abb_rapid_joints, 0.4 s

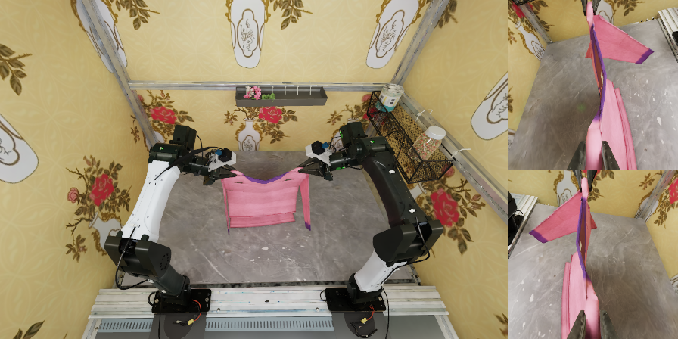R joints 8 98 109 -76 -61 -74, 331 -113 339, 8 89 -44, 98 0 18, 11. L joints -9 92 105 -74 55 73, 316 120 340, 16 -84 -51, -97 -3 -26, 12. Camera -122 50 877, 64 0 -77, -1 -100 0
T_ROB_R: MoveAbsJ [8.1,97.9,109.5,-76.4,-60.9,-73.8], vmax, fine, tool0;
T_ROB_R: g_MoveTo 11.5;
T_ROB_L: MoveAbsJ [-8.8,92.1,104.7,-73.7,55.1,73.4], vmax, fine, tool0;
T_ROB_L: g_MoveTo 11.6;

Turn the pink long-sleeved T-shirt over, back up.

T_ROB_R: MoveAbsJ [8.0,106.8,113.2,-76.1,-60.2,-77.7], vmax, fine, tool0;
T_ROB_R: g_MoveTo 0.0;
T_ROB_L: MoveAbsJ [-7.3,104.1,111.5,-76.5,56.0,76.2], vmax, fine, tool0;
T_ROB_L: g_MoveTo 0.0;
